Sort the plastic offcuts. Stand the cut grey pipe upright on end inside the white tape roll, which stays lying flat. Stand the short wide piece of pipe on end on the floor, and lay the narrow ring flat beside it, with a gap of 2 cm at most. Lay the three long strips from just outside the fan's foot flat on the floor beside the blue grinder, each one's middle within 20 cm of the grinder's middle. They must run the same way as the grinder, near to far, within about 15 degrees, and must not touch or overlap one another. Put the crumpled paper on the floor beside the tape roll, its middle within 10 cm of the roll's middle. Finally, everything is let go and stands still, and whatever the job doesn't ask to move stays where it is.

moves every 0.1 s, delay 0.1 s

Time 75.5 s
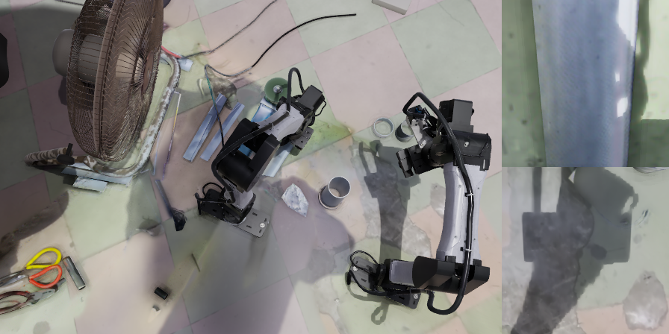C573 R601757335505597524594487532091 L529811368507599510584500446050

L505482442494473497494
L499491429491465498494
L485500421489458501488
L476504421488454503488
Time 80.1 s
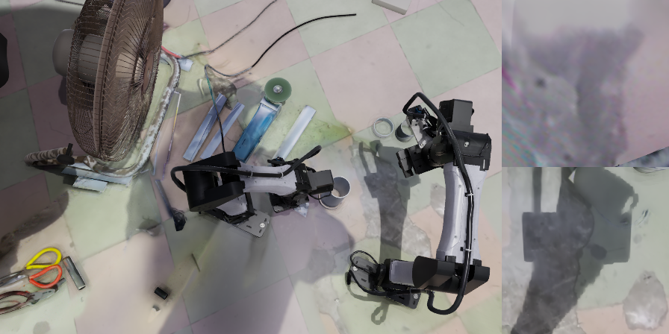C573 R601757335505597524594487532091 L522816319496600498596505528000

L508462508501502495500
L514451515503504493500
L518445529504510490500
L518444542506515490500
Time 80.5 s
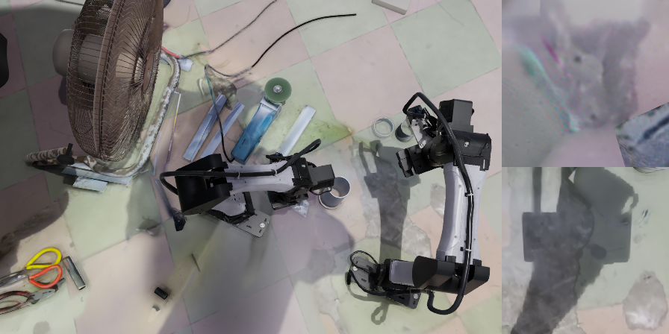C573 R601757335505597524594487532091 L520806321494600498596507527000

L519443553508519488540
L520443558510522487540
L517443561512525487540
L514443561513526488540
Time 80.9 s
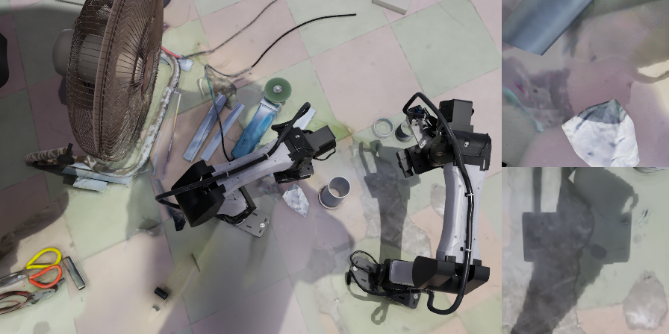C573 R601757335505597524594487532091 L525789336505600502598494518044

L511445557514526489540
L510446554515526489522
L507457541513522492507
L506466531511518494500
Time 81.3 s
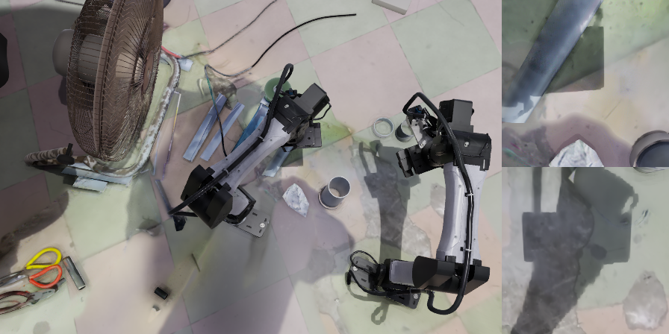C573 R601757335505597524594487532091 L527773354517598512599483499090

L505479517507513496500
L504485511505508497500
L503489507504505497500
L503489508504503497500
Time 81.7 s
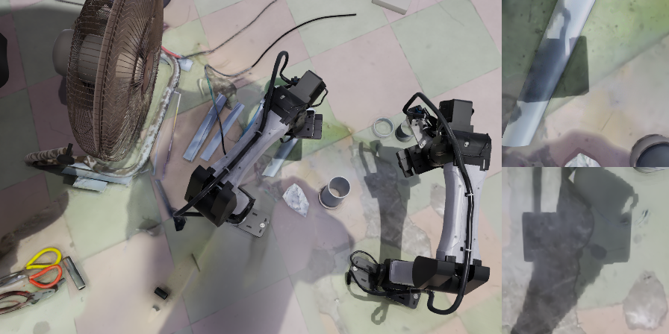C573 R601757335505597524594487532091 L528769358521597514597481488091

L503489508504502497500
L503489507504502497500
L503491506503501498500
L502494504
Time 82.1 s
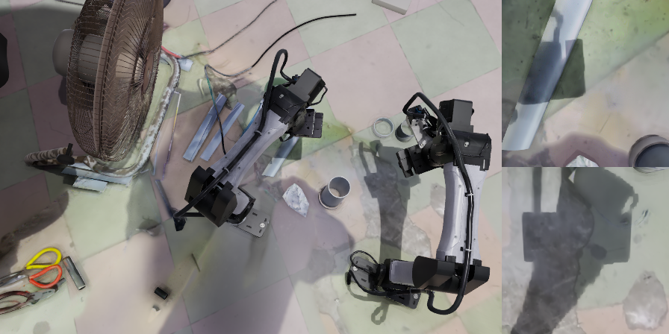C573 R601757335505597524594487532091 L528768359523596515597480485091

L501496503
hold
hold
hold
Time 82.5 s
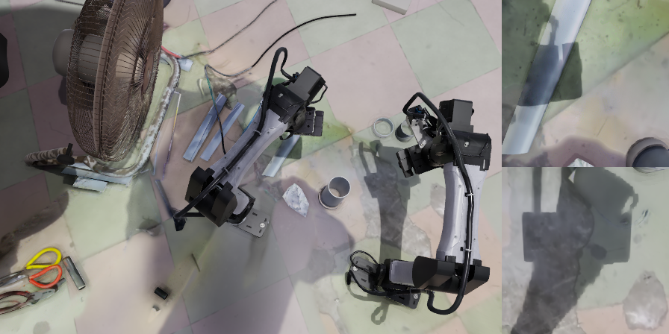C573 R601757335505597524594487532091 L528767360524596517597479484091

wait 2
L502506494498499500494
L504513488497497500494
L507529472492493500488
L506544456488489501488
L501553445485485503488
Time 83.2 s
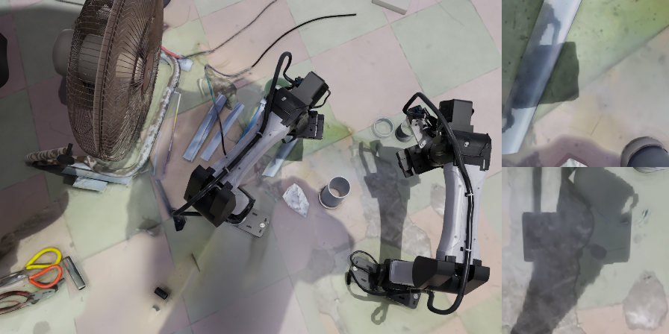C573 R601757335505597524594487532091 L531771356524596514597478486078

L497555442485481504488
L489557441485479505488
L483558442486477507488
L475557446488476508488
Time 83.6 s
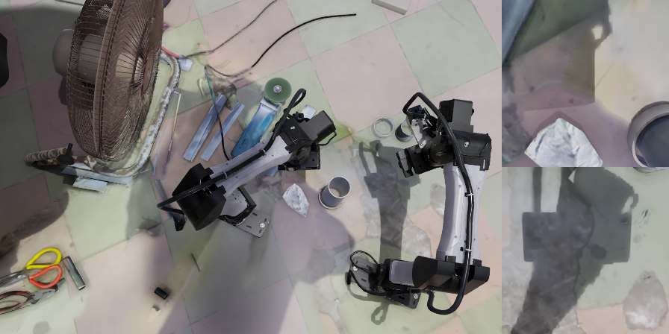C573 R601757335505597524594487532091 L531789338519598503598481500060

L470557449489476510488
L470553459492478509488
L472550469494481508488
L478541481496486506488
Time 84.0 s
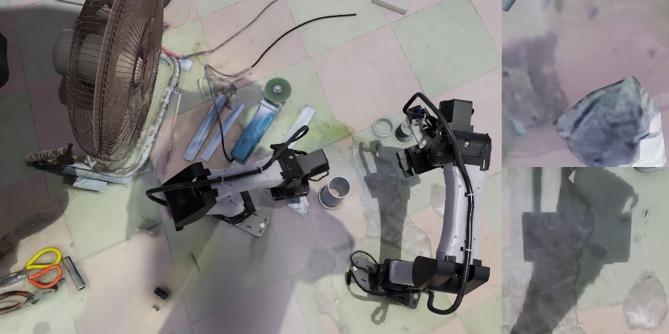C573 R601757335505597524594487532091 L525806323512599496598489517041

L483534489497490506488
L487524493498494504488
L487518494499496505488
L487514494499497505488
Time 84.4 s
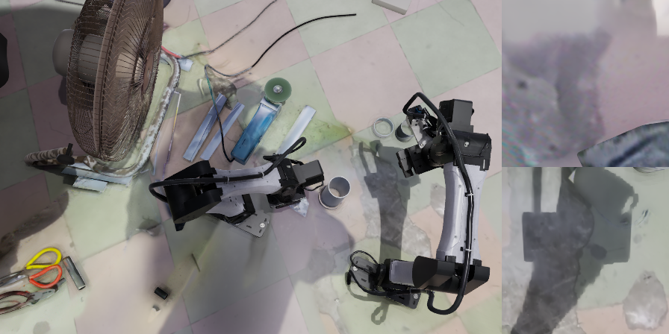C573 R601757335505597524594487532091 L523814321511599495596490526025

L488511495499498504489
L488510495499499504491
L490510495499499504494
L494509496499499504495
